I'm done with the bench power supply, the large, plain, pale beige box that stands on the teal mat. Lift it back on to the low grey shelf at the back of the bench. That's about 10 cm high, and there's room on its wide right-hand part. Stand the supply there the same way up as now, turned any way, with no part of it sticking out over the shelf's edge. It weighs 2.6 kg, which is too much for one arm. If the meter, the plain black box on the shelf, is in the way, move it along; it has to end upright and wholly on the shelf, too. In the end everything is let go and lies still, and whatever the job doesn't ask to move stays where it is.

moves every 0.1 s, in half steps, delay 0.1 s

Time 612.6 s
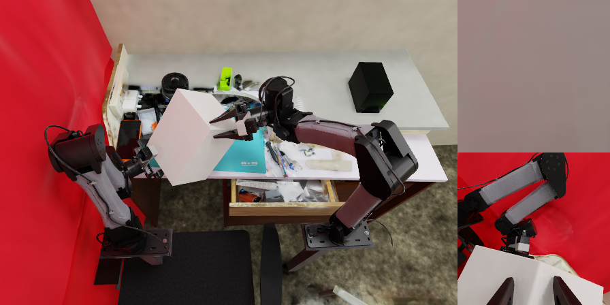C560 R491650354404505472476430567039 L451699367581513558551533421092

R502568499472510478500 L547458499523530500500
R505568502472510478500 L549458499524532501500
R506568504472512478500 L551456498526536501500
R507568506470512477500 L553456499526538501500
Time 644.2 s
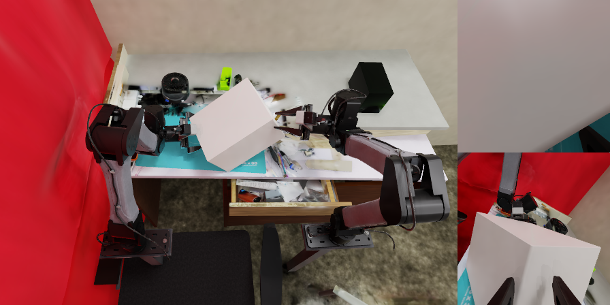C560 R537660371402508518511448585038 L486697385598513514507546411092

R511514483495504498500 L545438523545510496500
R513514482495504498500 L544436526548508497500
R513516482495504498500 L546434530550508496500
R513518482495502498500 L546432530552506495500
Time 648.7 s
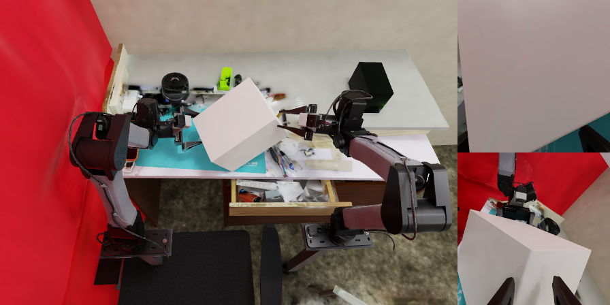C560 R539658370403509521512440579038 L482687382598516515509535407092

R500524472482494503500 L500494504
R500524472482494503500 L500494504
R502524471482494503500 L500496504
R502524471482494503500 L500494504
R500524472482494503500 L500494504
R500524472484494502500 L500494504
R503524473482494503500 L500494504
R502524471482494503500 L500494504
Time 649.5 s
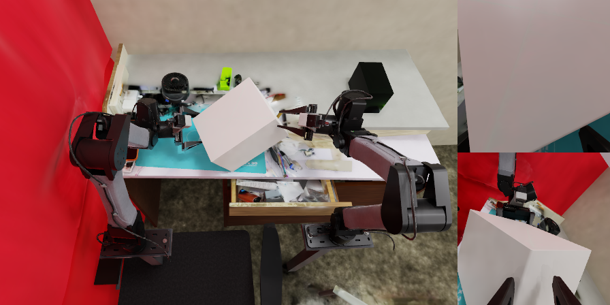C560 R539658370403509521512440579038 L482687382598516515509536407092

R496532474480488499500 L500488511500500489500
R492542473477482496500 L502480516496504478500
R489542472477480496500 L507474512494508474500
R486538469478478498500 L515466505499514475500
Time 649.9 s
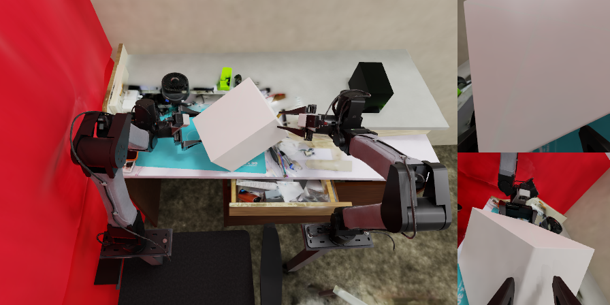C560 R538659370402511518508441580038 L481687383599509514511531406092

R490534469480482499500 L515458505505510481500
R493526471483484500500 L514454508511508485500
R498524473479490502500 L521448505512506491500
R501526476477494502500 L527448503512506493500
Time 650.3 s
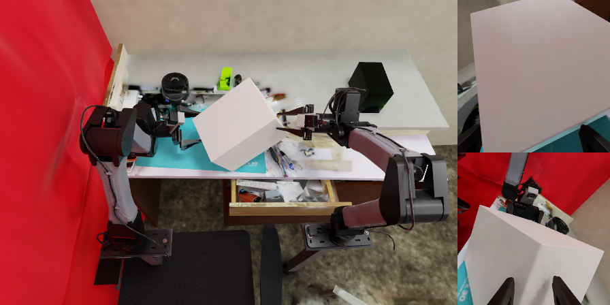C560 R538661370402514515504441581038 L481684381600502507506529405092

R507530478474498504500 L534448504507506497500
R509530479472500504500 L537442503506508498500
R510530481472500504500 L539442507504508500500
R515528484472502506500 L542438510503506501500
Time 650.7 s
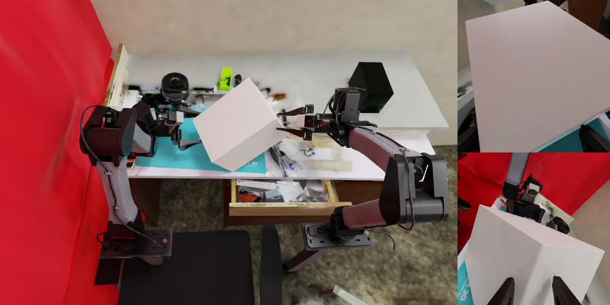C560 R538661370402514515504442581038 L481683380600502504503526403092

R518524485475504507500 L544438513503506501500
R518522487475504507500 L545438517503504503500
R518518487478504509500 L545438521501504504500
R518514487479504508500 L547438523500502504500
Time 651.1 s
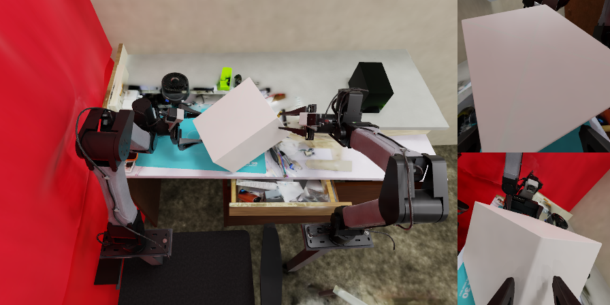C560 R540661371402513518508445583038 L482681379600503500500519402092

R518514487482504509500 L548440525498502505500
R518512487482506509500 L550444524494500507500
R518512487482506509500 L550446524492500507500
R518510487482506509500 L552448525491498510500
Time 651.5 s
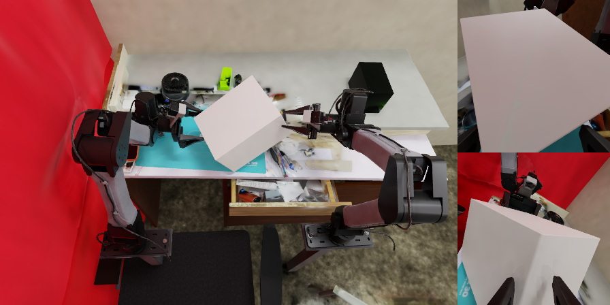C560 R543661373403511521513448584038 L484678379600504497497512401093

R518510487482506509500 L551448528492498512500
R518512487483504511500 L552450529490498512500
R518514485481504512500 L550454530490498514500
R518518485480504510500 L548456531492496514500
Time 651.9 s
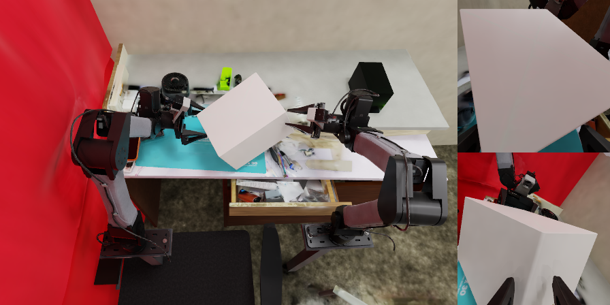C560 R546660374404508526518450585038 L486676381600507496496500400093

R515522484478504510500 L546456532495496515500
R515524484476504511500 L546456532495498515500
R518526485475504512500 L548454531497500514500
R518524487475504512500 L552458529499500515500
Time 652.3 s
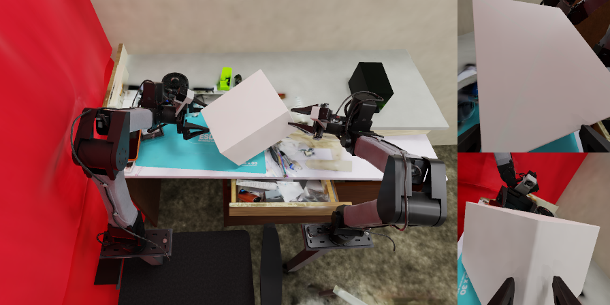C560 R549661375405507530523454586038 L490671386599511497497495400092

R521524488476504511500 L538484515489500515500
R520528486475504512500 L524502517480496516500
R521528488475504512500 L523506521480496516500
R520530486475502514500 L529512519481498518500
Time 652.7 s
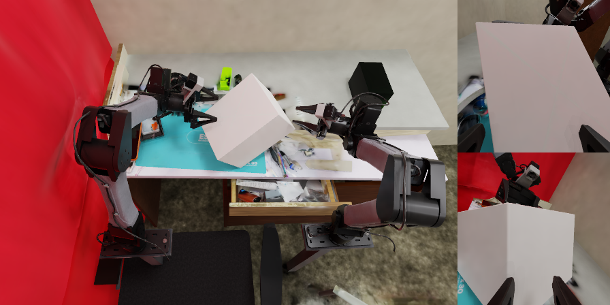C560 R553660377406505535530456585038 L494666389599516496498492400092

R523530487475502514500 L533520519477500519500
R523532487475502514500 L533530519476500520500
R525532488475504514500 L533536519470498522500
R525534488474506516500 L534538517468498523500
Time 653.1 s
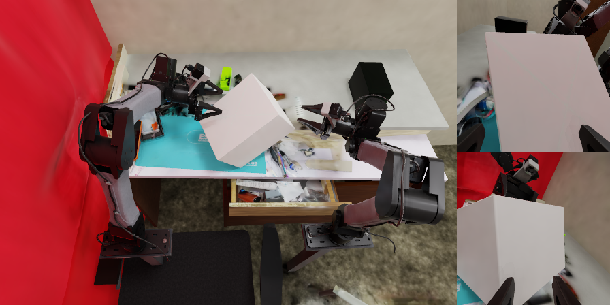C560 R557661379409502540536460584038 L498663392598521496499485401092

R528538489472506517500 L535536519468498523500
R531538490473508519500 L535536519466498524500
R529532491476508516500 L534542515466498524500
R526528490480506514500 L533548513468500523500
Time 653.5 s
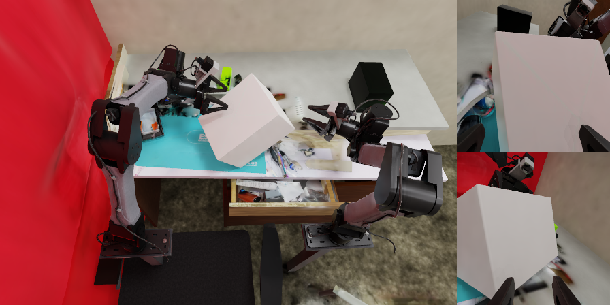C560 R563663381412500547545468584038 L503663396596528494501477403092

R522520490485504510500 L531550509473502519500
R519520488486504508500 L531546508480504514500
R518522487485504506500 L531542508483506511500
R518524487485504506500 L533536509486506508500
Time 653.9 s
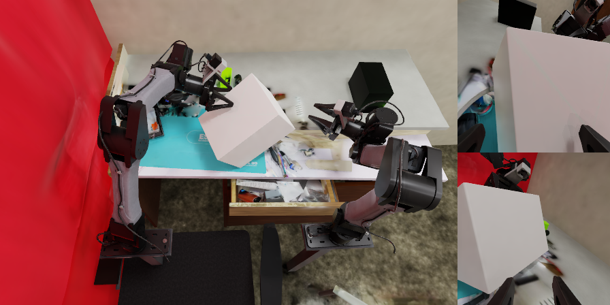C560 R567662382414498551549468581038 L506665398594532492501471404092

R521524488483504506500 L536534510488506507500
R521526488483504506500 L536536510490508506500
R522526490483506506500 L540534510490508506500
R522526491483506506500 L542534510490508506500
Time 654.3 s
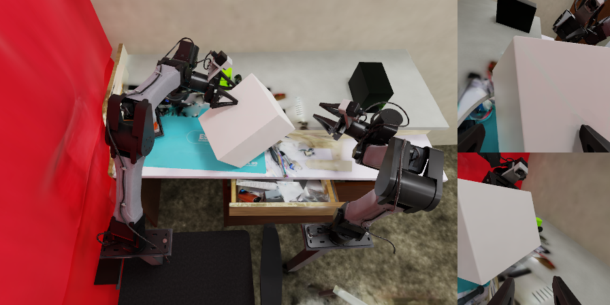C560 R571662383417498556553468578038 L510664401594531489499471404092

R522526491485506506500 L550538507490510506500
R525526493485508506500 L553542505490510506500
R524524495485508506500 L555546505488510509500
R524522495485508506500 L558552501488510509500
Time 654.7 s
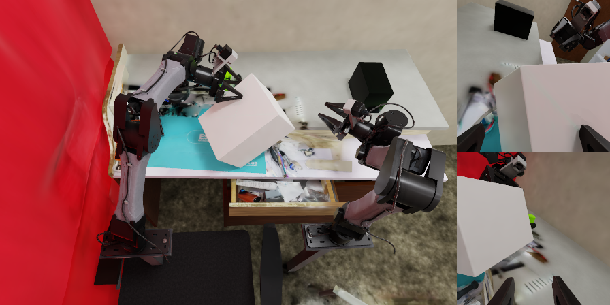C560 R576662384420498560557468575038 L514661403595529486494472404092

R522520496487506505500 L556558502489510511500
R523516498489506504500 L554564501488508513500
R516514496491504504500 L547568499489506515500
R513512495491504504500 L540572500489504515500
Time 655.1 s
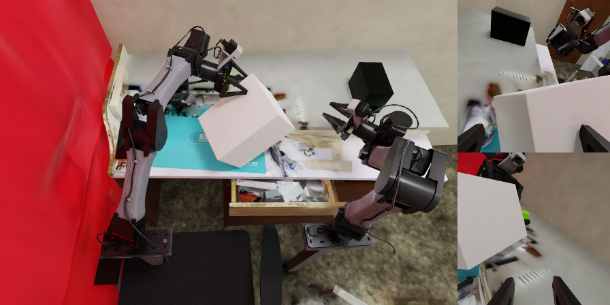C560 R579662384422498563560467573038 L518658405595526483491471405092

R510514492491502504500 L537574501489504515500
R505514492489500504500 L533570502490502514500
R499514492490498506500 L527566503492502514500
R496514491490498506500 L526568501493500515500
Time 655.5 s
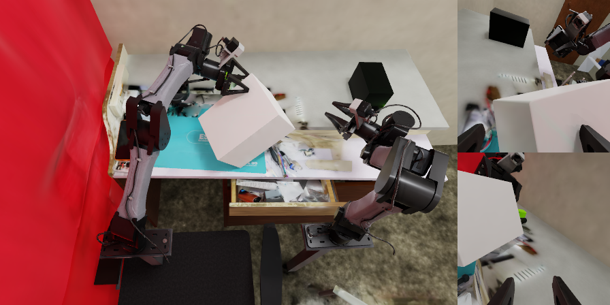C560 R580662385423499564561467572038 L519658405595526481490470405092

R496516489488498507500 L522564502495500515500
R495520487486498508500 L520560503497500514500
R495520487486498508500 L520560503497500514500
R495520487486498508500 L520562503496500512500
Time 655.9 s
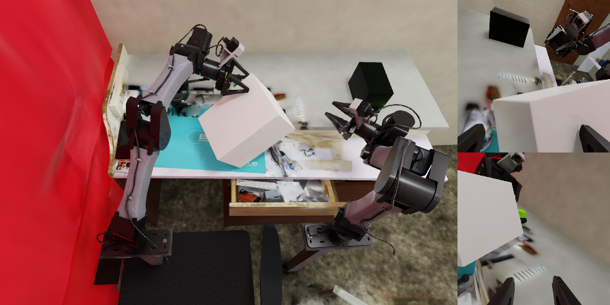C560 R580662385423499564561467572038 L519658406595526482490469405092

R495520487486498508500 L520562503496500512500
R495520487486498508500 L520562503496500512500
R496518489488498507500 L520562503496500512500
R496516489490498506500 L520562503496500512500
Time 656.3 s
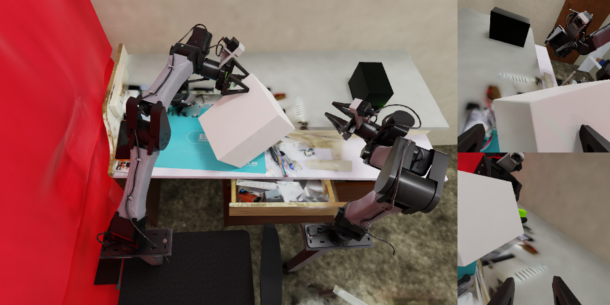C560 R580663385423499564561468573038 L519658406595526482490469405092

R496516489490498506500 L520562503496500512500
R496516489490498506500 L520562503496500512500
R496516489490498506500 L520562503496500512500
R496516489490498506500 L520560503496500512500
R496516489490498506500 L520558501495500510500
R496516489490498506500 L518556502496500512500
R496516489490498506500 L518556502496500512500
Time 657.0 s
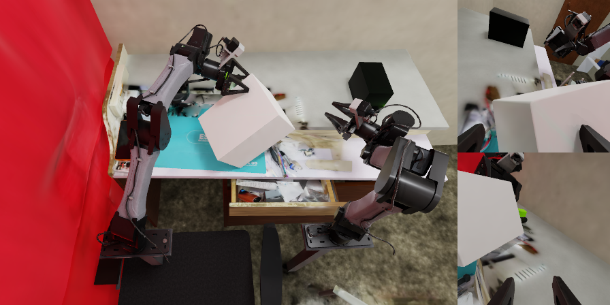C560 R580663385423499564561468573038 L519658405595525481489469406092

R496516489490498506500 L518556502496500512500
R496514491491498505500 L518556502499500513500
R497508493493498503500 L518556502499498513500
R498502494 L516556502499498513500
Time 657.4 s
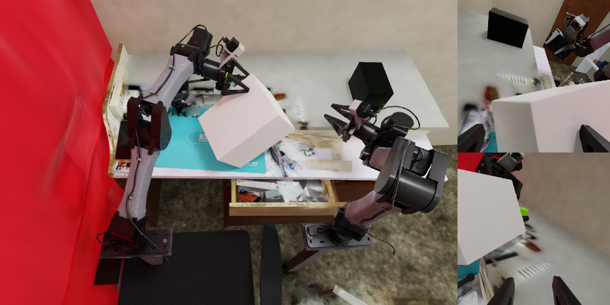C560 R580665384423500564562472574038 L519658405595525480489468406092

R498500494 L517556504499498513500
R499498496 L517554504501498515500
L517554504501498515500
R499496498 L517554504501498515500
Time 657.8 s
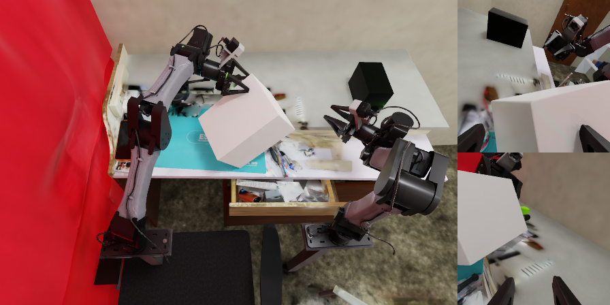C560 R580665384423501564562476575038 L519658405595524480488467406092

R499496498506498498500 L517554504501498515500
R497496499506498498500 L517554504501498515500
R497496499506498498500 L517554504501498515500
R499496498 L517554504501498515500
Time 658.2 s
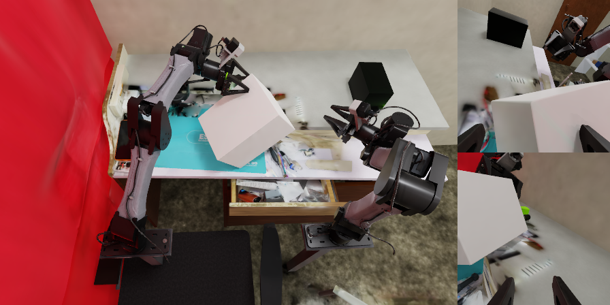C560 R580665384423501564562475574038 L519658405595524480488467406092

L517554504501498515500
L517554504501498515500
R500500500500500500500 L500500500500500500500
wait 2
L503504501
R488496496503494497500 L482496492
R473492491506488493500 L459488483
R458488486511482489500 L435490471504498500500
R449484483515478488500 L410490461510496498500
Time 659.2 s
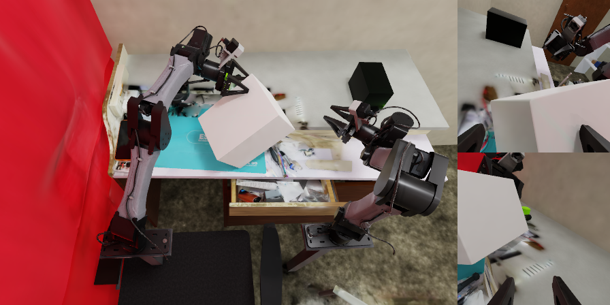C560 R578665383422501562560473576038 L518659404595524479488467407092

R451484484515478488500 L408484462516496496500
R455484487515478488500 L405470465522496491500
R457482489517478487500 L404458462525496488500
R455478489518478487500 L402452452525498486500
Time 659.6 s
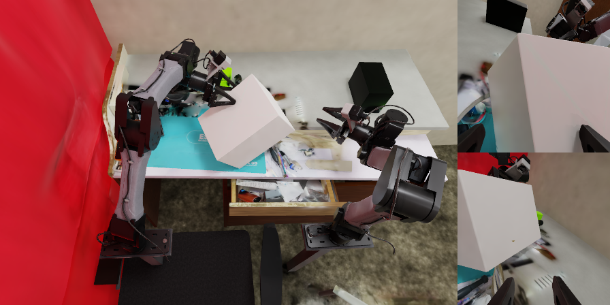C560 R571664380416502554550466579038 L506667399594528482491468406092

R453480488517478487500 L402448450526498484500
R452480486516478485500 L402452450525498482500
R452480486516478485500 L405460447523498481500
R450482483516476485500 L408464445522498479500
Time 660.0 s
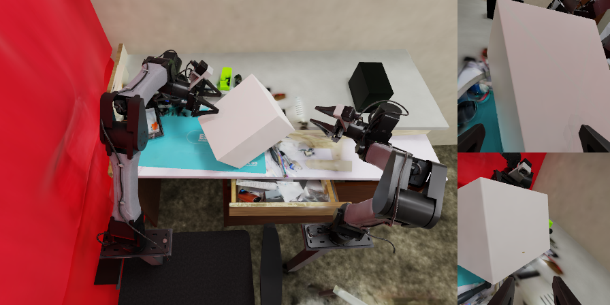C560 R565661378411504546540457581038 L492670394595529485492477403092

R447486479515474488500 L412464444521496477500
R452488480513476489500 L424456448519496478500
R448484477515474488500 L430458452521494477500
R443480475517472487500 L435468454520492475500
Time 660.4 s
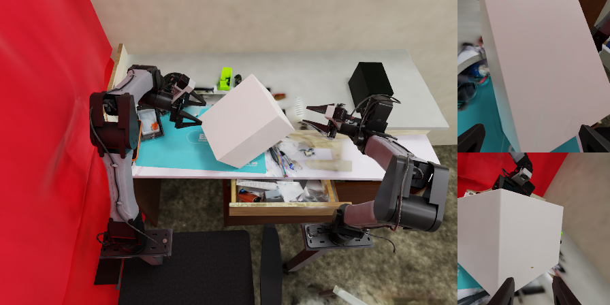C560 R558660376407507536528449582038 L480676387595528486490486401092

R441480475517472487500 L447480462524488474500
R446484476515476488500 L460484474530486471500
R459492482511482489500 L473490487538484471500
R469496486507486491500 L481494501549482471500
